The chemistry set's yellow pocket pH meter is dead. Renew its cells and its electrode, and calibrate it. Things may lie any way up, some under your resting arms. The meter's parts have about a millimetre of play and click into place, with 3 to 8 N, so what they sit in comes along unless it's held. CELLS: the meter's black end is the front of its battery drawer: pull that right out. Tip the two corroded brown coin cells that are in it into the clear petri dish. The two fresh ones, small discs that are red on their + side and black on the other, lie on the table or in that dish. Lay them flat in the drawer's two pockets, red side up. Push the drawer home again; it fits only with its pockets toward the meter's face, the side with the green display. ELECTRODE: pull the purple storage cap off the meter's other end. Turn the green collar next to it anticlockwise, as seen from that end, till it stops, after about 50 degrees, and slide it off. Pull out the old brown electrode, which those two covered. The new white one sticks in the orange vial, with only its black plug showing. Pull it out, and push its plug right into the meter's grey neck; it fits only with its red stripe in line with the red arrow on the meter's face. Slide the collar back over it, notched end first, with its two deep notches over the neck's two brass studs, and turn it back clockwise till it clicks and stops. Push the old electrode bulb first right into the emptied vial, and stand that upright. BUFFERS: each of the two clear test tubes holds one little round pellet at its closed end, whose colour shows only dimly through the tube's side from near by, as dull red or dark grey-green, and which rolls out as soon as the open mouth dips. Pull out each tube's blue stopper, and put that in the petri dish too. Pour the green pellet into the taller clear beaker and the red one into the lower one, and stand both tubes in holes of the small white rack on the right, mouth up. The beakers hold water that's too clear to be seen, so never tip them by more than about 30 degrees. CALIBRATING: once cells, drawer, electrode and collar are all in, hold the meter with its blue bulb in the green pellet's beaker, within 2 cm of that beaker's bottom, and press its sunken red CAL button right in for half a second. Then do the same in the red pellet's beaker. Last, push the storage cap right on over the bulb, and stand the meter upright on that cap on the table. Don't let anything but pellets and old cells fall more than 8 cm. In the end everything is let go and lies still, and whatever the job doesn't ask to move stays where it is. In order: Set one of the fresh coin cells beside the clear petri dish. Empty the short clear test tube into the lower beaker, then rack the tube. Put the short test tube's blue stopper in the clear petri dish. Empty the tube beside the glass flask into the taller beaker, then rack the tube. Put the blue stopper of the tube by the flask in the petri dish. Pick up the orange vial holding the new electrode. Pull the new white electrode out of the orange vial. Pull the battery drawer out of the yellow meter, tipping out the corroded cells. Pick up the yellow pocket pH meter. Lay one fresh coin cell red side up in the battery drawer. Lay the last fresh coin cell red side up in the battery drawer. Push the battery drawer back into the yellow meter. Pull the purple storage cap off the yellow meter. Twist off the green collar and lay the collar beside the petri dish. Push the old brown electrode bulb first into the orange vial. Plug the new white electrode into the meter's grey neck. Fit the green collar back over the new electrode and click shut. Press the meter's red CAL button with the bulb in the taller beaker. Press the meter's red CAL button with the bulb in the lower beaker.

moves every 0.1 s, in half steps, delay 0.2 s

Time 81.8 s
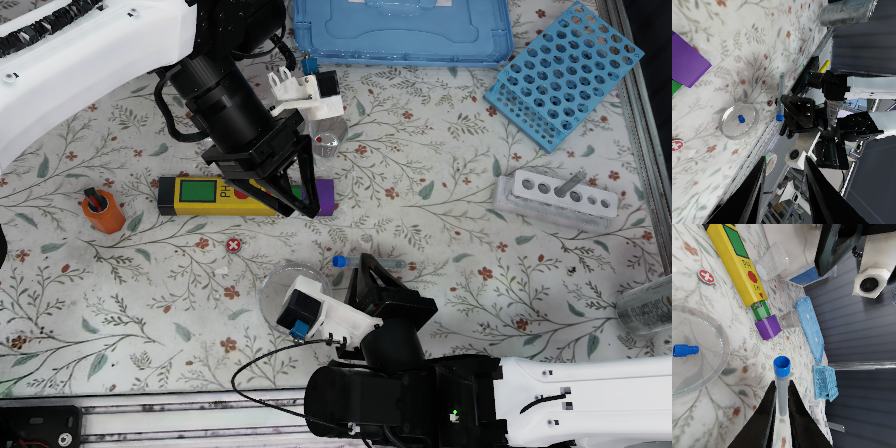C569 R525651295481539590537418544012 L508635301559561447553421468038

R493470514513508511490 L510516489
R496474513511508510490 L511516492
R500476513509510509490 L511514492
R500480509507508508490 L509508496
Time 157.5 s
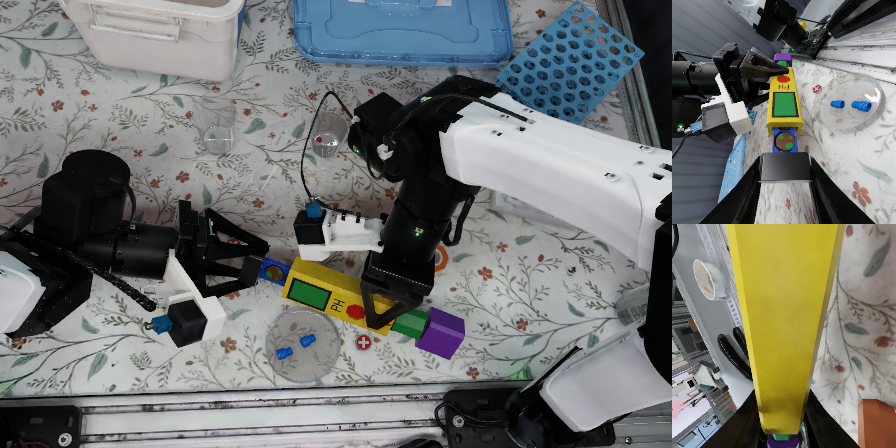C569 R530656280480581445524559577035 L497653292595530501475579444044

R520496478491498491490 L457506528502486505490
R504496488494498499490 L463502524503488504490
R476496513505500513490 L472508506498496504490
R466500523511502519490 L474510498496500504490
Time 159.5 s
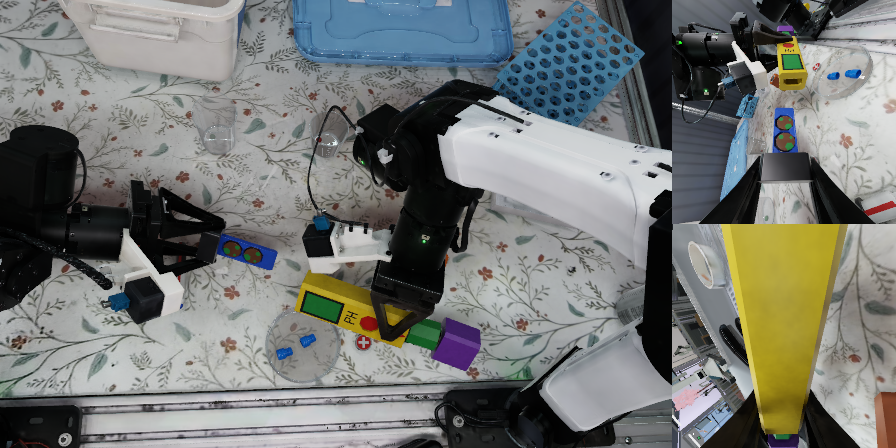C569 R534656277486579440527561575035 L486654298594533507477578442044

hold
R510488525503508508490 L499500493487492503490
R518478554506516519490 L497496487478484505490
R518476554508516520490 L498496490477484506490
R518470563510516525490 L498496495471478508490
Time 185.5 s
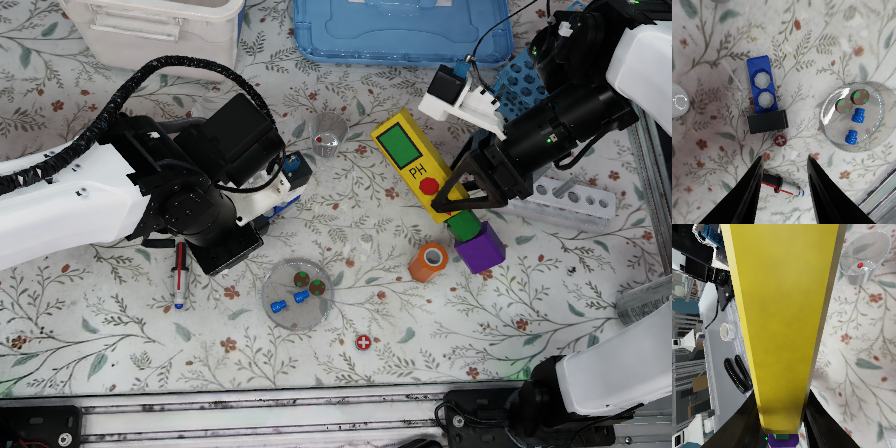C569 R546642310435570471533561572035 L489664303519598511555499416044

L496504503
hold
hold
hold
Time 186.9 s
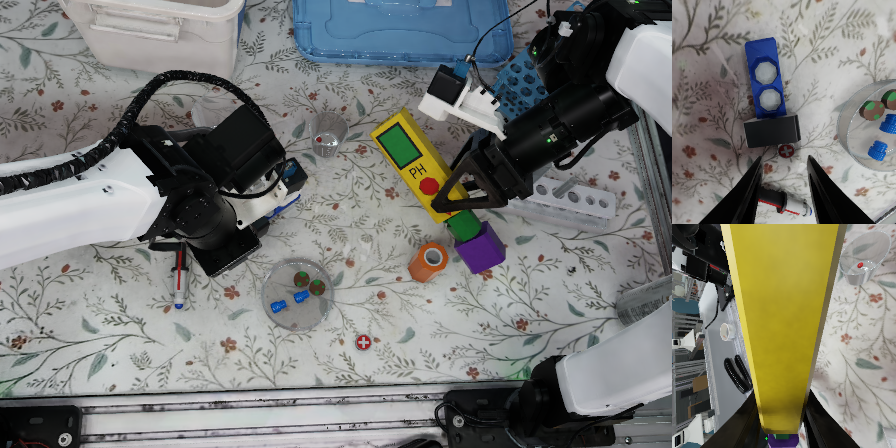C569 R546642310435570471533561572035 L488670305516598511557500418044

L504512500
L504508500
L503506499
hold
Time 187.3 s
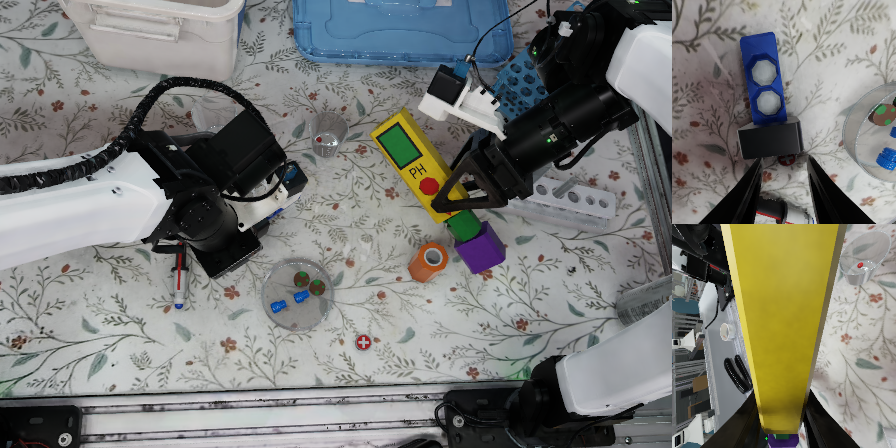C569 R546642310435570471533561572035 L488673305516598511557500418044

hold
hold
hold
hold
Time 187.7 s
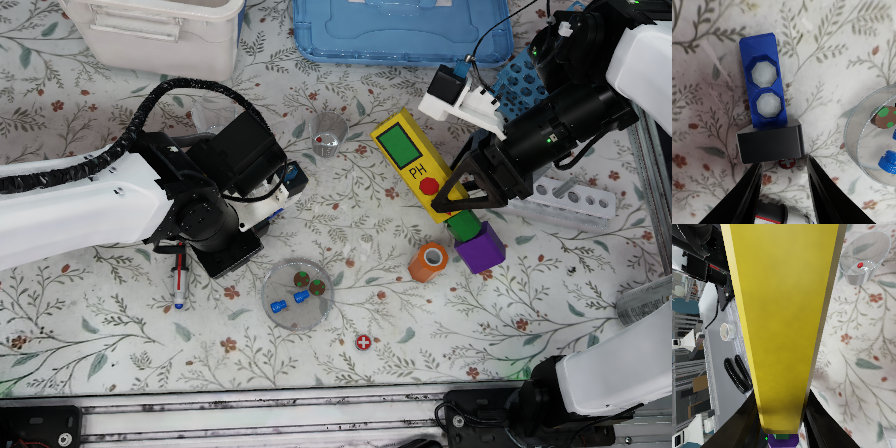C569 R546642310435570471533561572035 L488673305516598511557500418044

hold
L501500498500502500460
L503500499500502500460
L501500498500502500479
L500500500500502500482
L500498500500502500482
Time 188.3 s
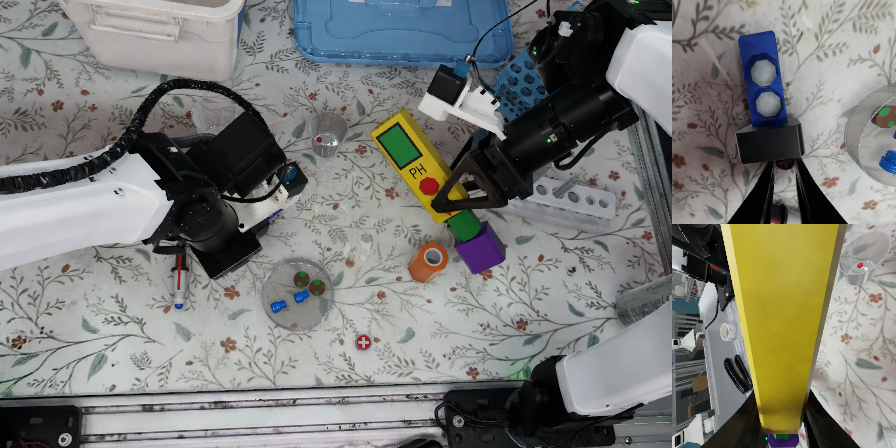C569 R546642310435570471533561572035 L488673305516598511557500418020

L500498500500502500482
L495470502500500500490
L488442505
L492406525496492504490
L498372548495486506490
L524396559493482510490
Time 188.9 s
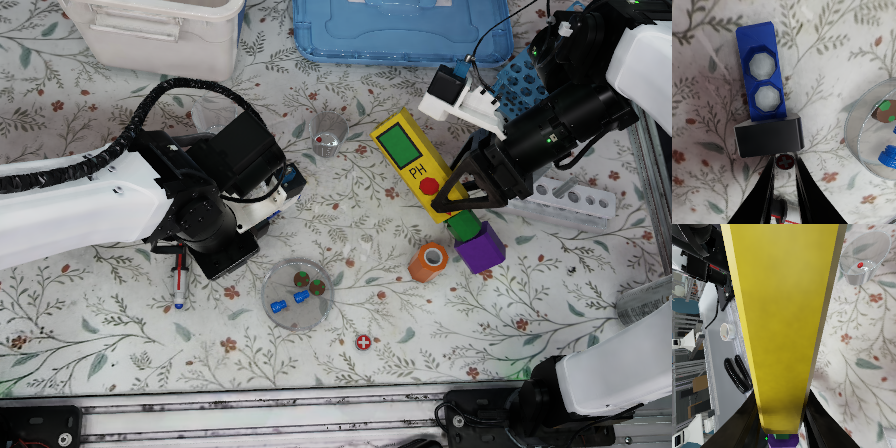C569 R546642310435570471533561572035 L487672305514599510557500418020

L533446546488480516490
L535502529477480524490
L514516507479482523490
L518512509485484517490
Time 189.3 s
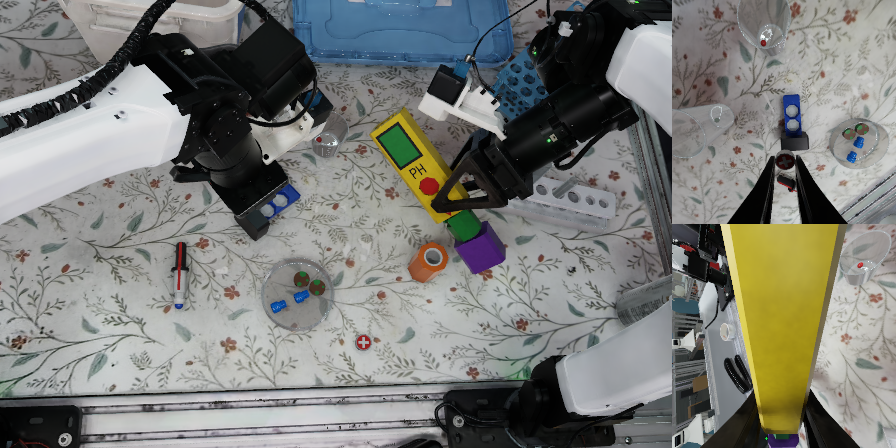C569 R546642310435570471533561572035 L495656318513598512563501423020

L520508510489486513490
L528510521491486509490
L523516516491486509490
L513510504494490508490
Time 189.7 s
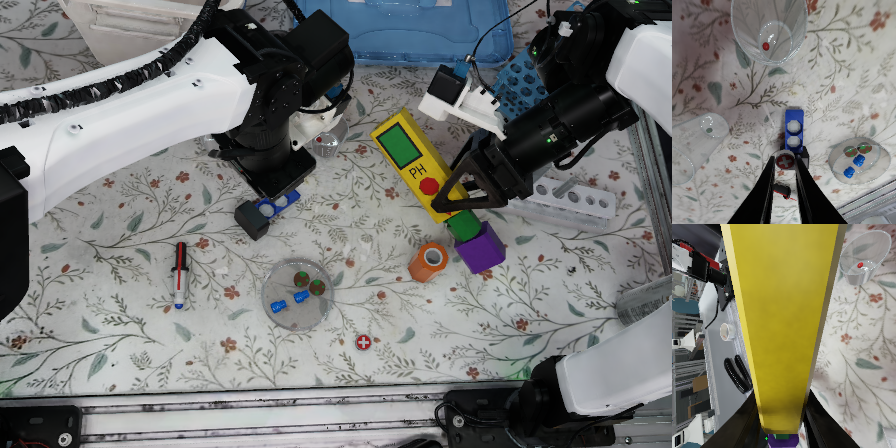C569 R546642310435570471533561572035 L499660322505600505569500427020

L505508498495492506490
L500506491497496505490
L497508492
L497512492
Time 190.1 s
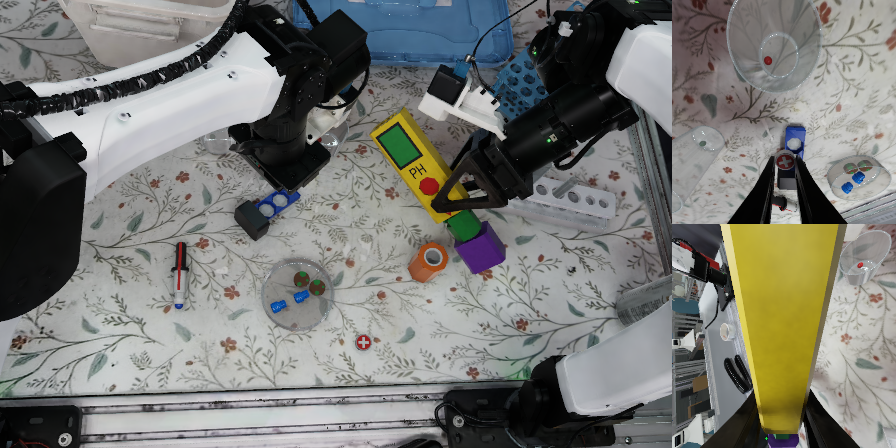C569 R546642310435570471533561572035 L502664324503600503572500430020

L496518491
L496522489
L497518492
L501510494
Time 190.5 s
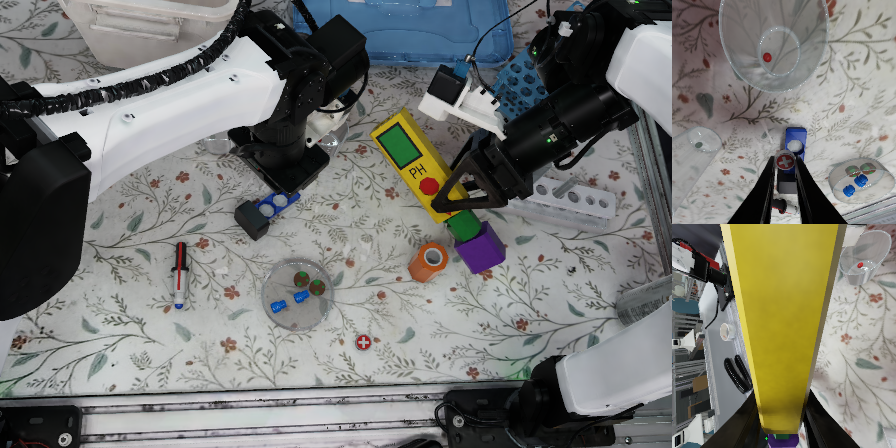C569 R546642310435570471533561572035 L501666324502600502572500431020

L501506494
L499504493
L499506493
L497504492
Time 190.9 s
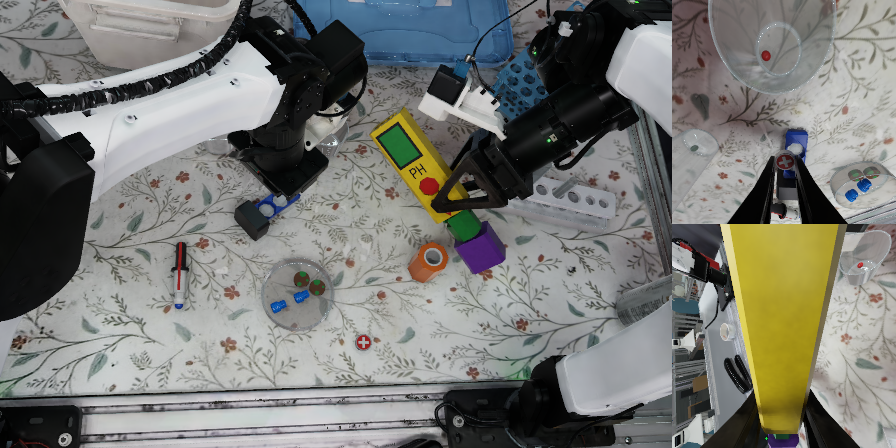C569 R546642310435570471533561572035 L501667324502600503572500431020

L499504493
L498502495
L496502496
L495502497
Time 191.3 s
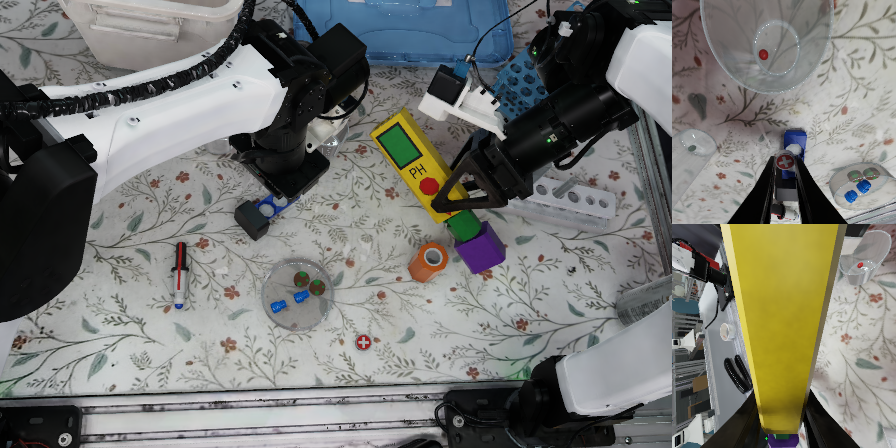C569 R546642310435570471533561572035 L502667324502600503572501431020

L496500498
L496500498
hold
hold
hold
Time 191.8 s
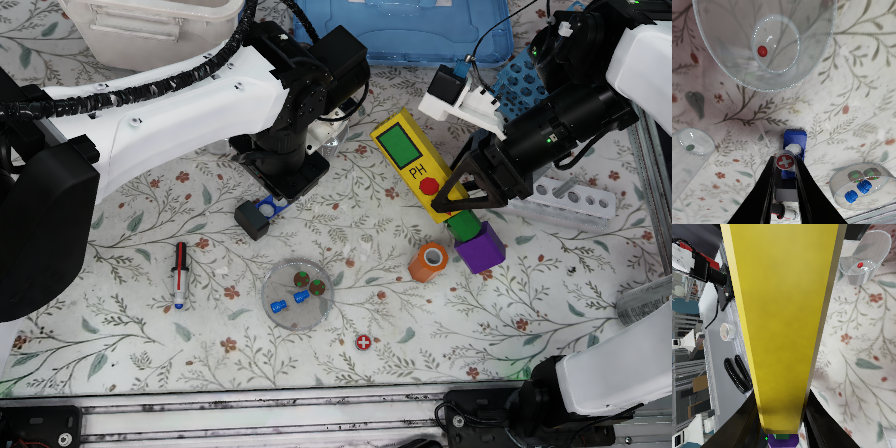C569 R546642310435570471533561572035 L501668323501600502572501431020

hold
L504502496498502499490
L506506492496506498490
L506504492498506499490
L510508489496508498490
L510510485496510498490
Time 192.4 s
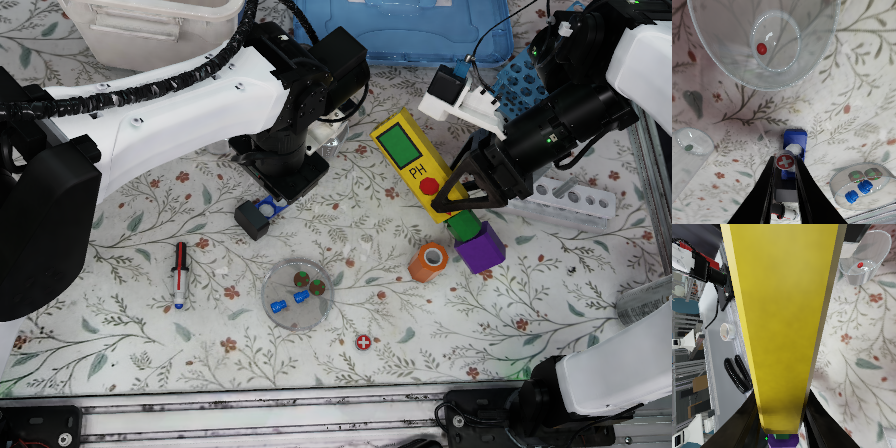C569 R546642310435570471533561572035 L501668323501600502572501431020

L510514485495510497490
L509514487495510497490
L510512494497508496490
L509508496499506497490
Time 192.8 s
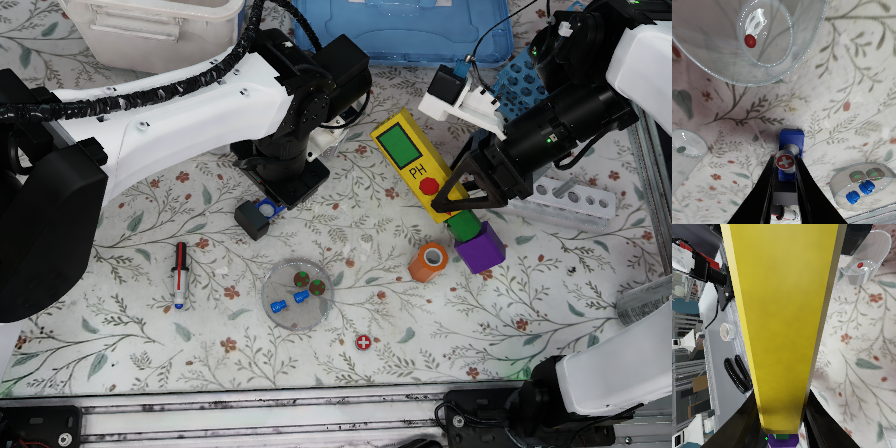C569 R546642310435570471533561572035 L501669322499600501571501430020

L509504496500506496490
L511504496500504496490
L511504496498504495490
L509504496498504495490
L509504496500504496490
L509504496
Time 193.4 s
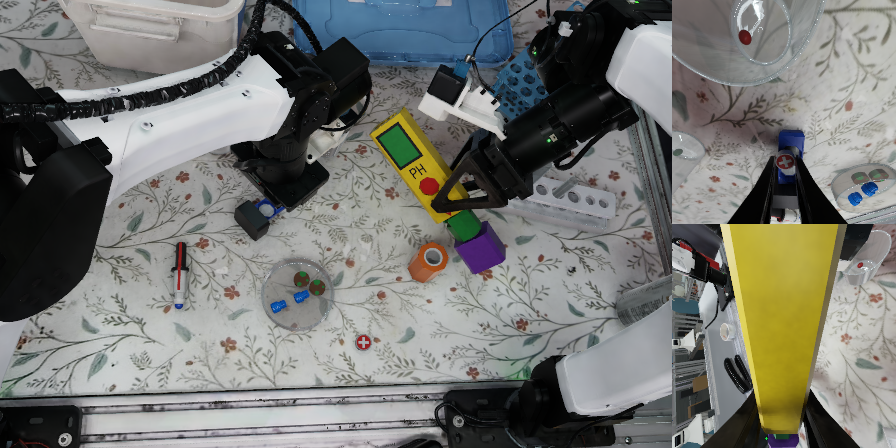C569 R546642310435570471533561572035 L501670321499600500570501429020

L508504497
L512504495498504495490
L513502493496504494490
L513504493496504494490
L512504495498502495490
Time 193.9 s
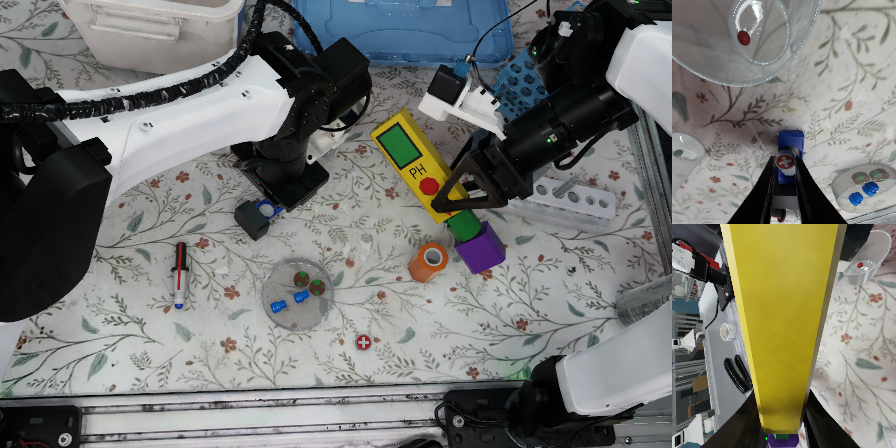C569 R546642310435570471533561572035 L501670321499600500569501428020

L512504495498502495490
L510504494498502495490
L510504494498502495490
L510504494498502495490
L510504494498502495490
L510504494498502495490
L510504494498502495490
L510504494498502495490
L510502494496502494490
L509502496496502494490
L509502496496502494490
L509504496496502494490
L509504496496502496490
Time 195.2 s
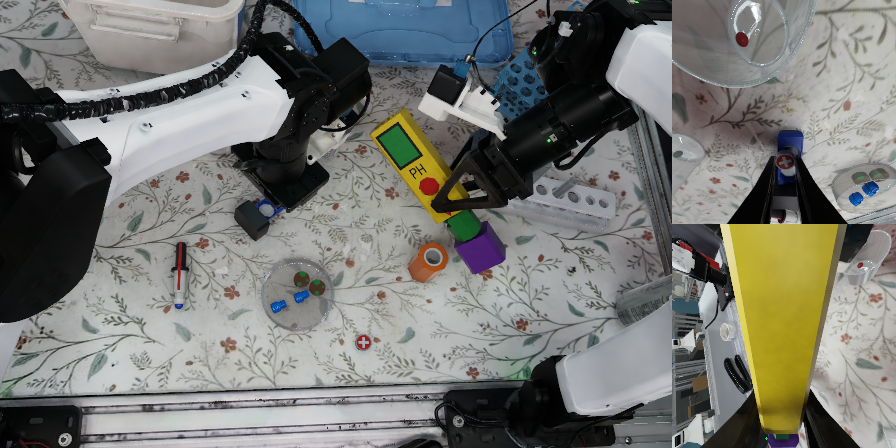C569 R546642310435570471533561572035 L501670321499600500569501428020

L509502496496500496490
L507502495496500496490
L504502497
hold
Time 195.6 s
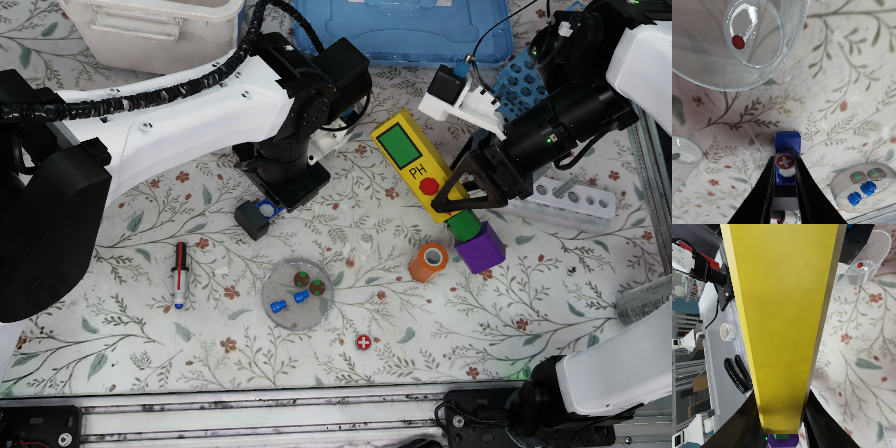C569 R546642310435570471533561572035 L502670321501600500569499427020

hold
hold
L499500502500500500514
L499500502500500500514
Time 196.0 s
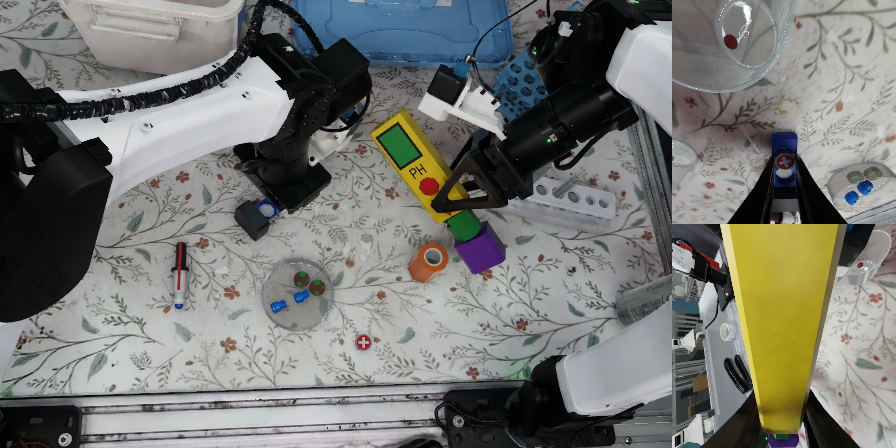C569 R546642310435570471533561572035 L503671320502600498569497427020

L499500502500500500512
L496500503
L496500504
L496500504
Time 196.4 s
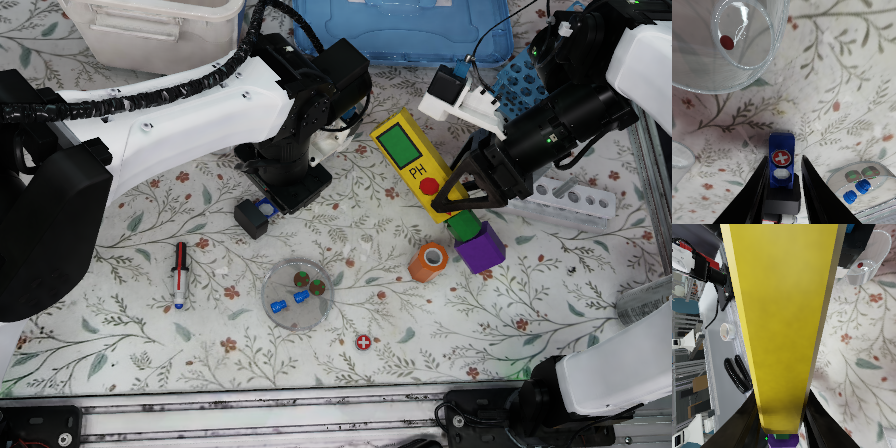C569 R546642310435570471533561572035 L503671320503600498568496427032

L499472506
L504444511
R520506510500508500490 L487424505504502497512
R539514520500516500490 L465412494504502491512
R556520526500522500490 L443408480505504489507
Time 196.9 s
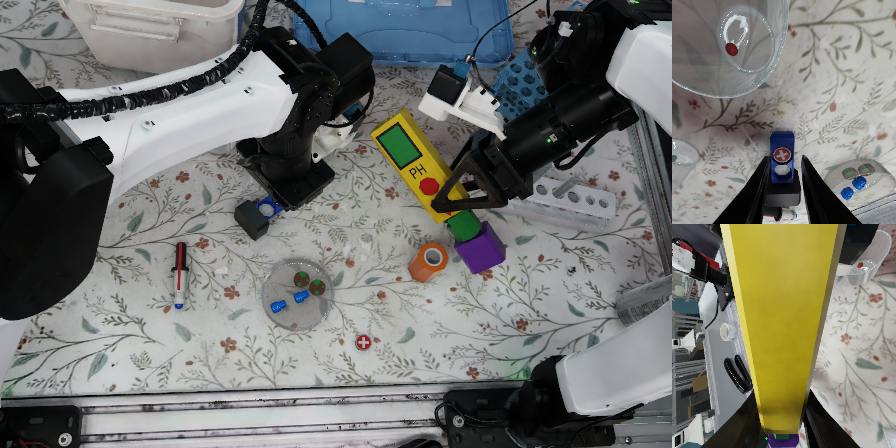C569 R546642310435570471533561572035 L504668321503600498568496427035

R544520520500516500490 L453414488505502489500
R521514508 L473406482510506485500
R506508501 L486410466509510482500
R501506498 L482408451507512481500
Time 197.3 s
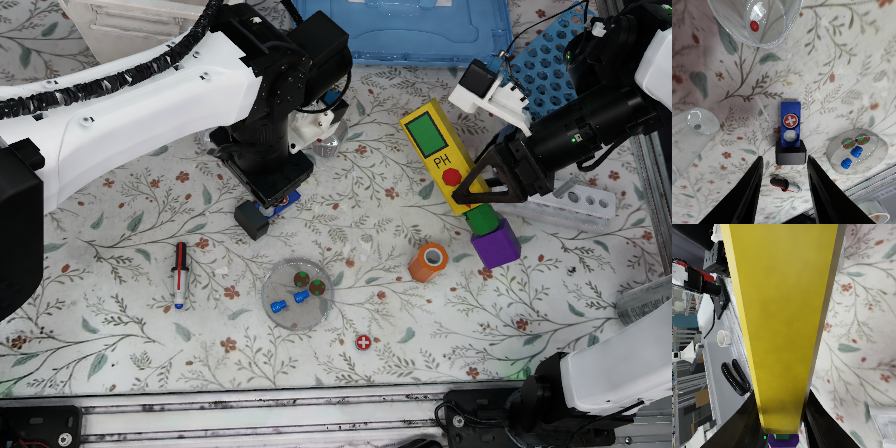C569 R553644314432570478541561567035 L497660319504600498567496426044

R501506498 L505412440509512482500
R501506498 L530422430511512483500
R501506498 L546440420507514486500
R501504498 L553462419505510489500
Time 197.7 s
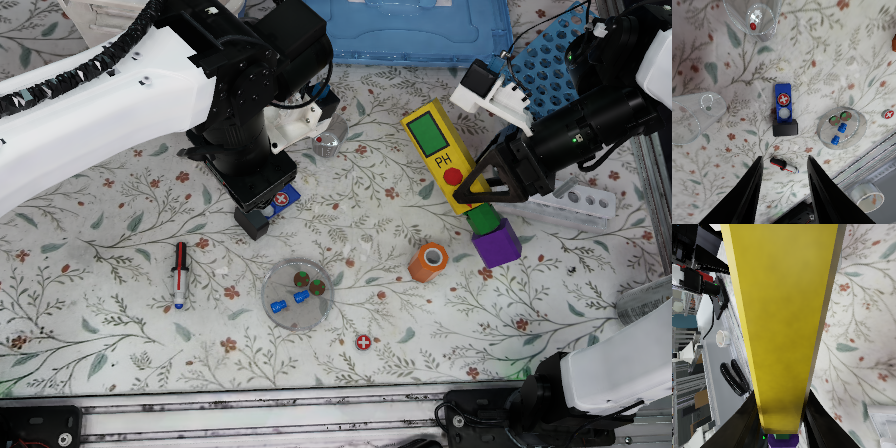C569 R553644314432570478541561568035 L495650313510599501563494422044

L555474429506504492500
L557480435506500492500
L542478461508496493500
L544488466508496493500
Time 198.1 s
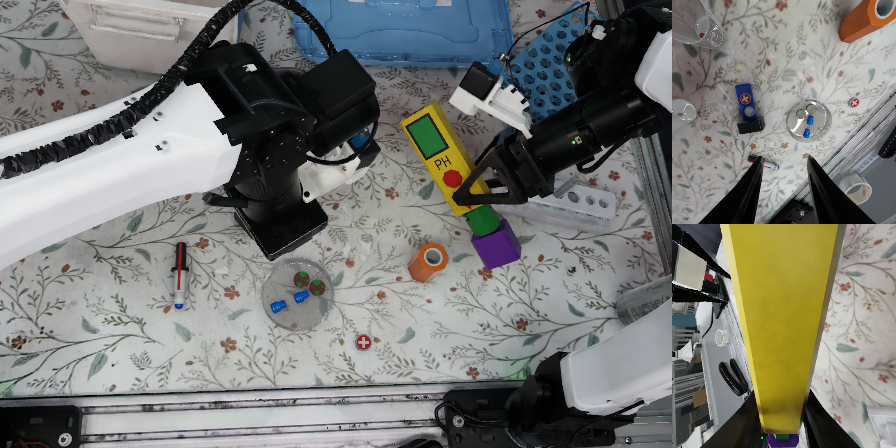C569 R553645314432570478541561568035 L504647299512599500555494417044

L550498467509496496500
L563508460509498496500
L554506469509498496500
L554506473509496496500
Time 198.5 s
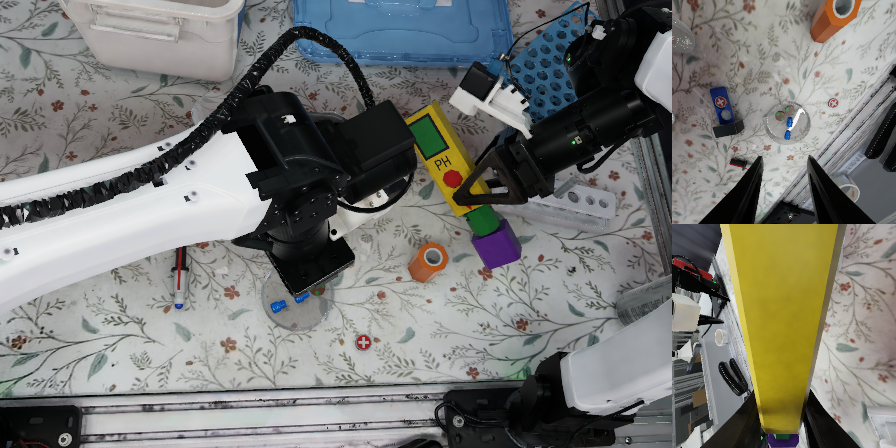C569 R553645314432570478541561568035 L510648291511599500553494415044

L557506475510496494500
L568514467509496496500
L555508474509498496500
L550508476507496495500
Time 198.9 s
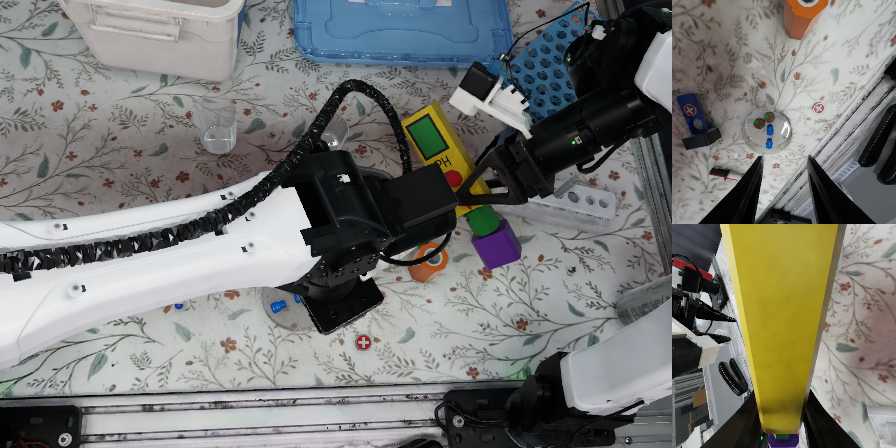C569 R553645314432570478541561568035 L517654284508600501551497414044

L546506480507494495500
L548508479508494493500
L546510478507496495500
L538506481507496495500
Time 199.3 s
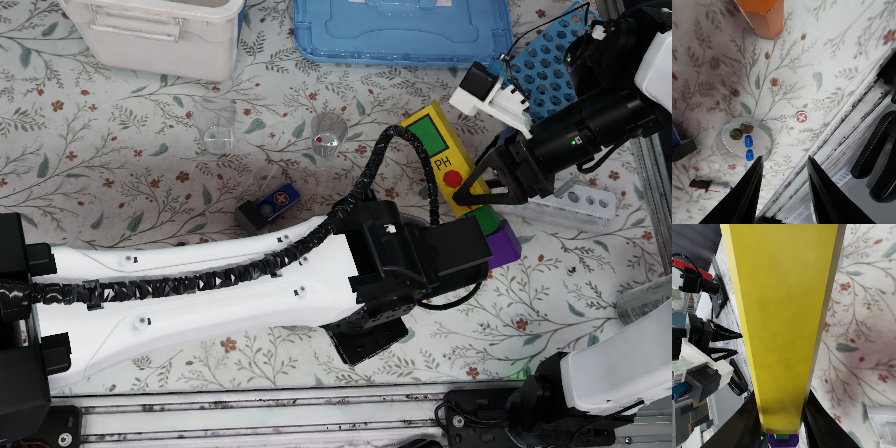C569 R553645314432570478541561568035 L523659278506600501549498413044

L532494494508496493500
L525492504507494490500
L521494508507496490500
L521498508506496492500
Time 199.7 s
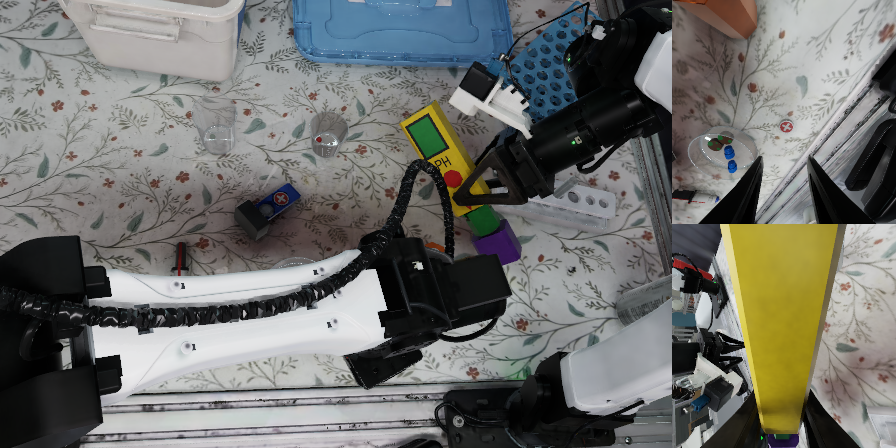C569 R553645314432570478541561568035 L527663274504600501549499413044

L516506508505496494500
L513510506504496496500
L511510505505496494500
L509506504504496496500
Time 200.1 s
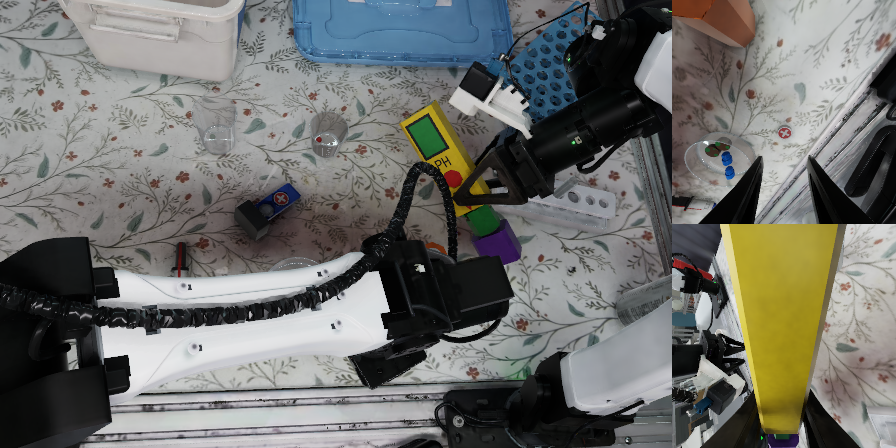C569 R553645314432570478541561568035 L529664274506600502549499413044

L507502504504496496500
L509496504504496496500
L507492504504496496500
L505492503504496496500
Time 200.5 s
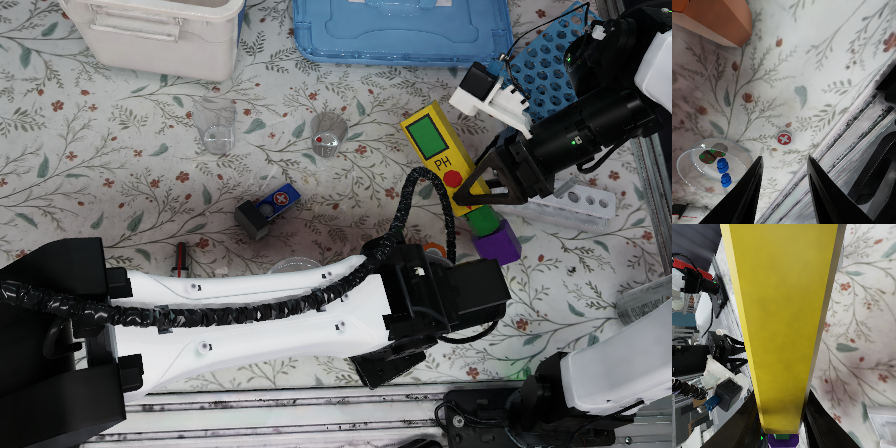C569 R553645314432570478541561568035 L529666274506600502549499413044

L504492504504496496500
L505492503504498496500
L504492502
L504490500
